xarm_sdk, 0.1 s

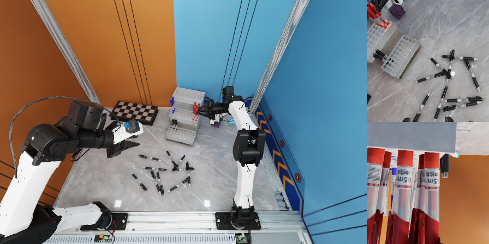R 497 -143 231, 19 89 -41, -98 19 -5, 16. L 189 114 404, 39 -63 -68, -92 -25 -29, 28. Camera -126 -55 878, 65 0 -76, 0 -100 0
right.set_servo_cartesian([496.9, -142.9, 230.8, -172.9, 65.3, -94.5])
right.set_gripper_position(138)
left.set_servo_cartesian([188.9, 113.7, 404.3, -156.7, -42.6, -90.9])
left.set_gripper_position(249)

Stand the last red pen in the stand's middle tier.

right.set_servo_cartesian([496.0, -144.1, 230.4, -172.9, 65.3, -94.6])
right.set_gripper_position(272)
left.set_servo_cartesian([189.0, 113.9, 404.1, -156.8, -42.7, -90.8])
left.set_gripper_position(251)
